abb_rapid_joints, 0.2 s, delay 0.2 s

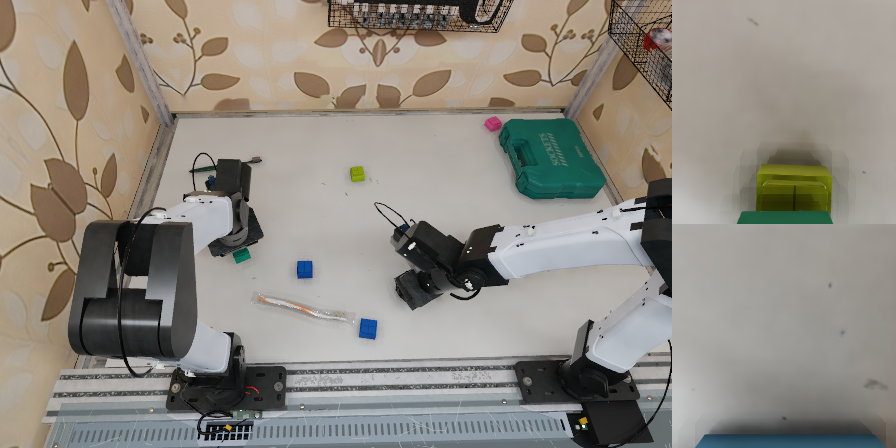R joints 59 94 43 -19 12 26, 194 -44 18, 34 20 -92, 51 -86 0, 63. L joints -3 79 38 -26 -12 -27, 288 324 52, 38 19 -91, 44 -90 0, 31. Camera -175 122 748, 58 -1 -81, -2 -100 0
T_ROB_R: MoveAbsJ [58.7,93.6,43.2,-19.1,11.5,26.3], vmax, fine, tool0;
T_ROB_R: g_MoveTo 63.0;
T_ROB_L: MoveAbsJ [-2.7,78.8,38.0,-26.3,-11.7,-26.6], vmax, fine, tool0;
T_ROB_L: g_MoveTo 31.0;

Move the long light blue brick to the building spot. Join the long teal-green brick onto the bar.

T_ROB_R: MoveAbsJ [58.5,94.3,43.4,-17.5,12.6,26.2], vmax, fine, tool0;
T_ROB_R: g_MoveTo 22.9;
T_ROB_L: MoveAbsJ [-2.7,78.8,38.2,-26.3,-11.7,-26.6], vmax, fine, tool0;
T_ROB_L: g_MoveTo 0.0;
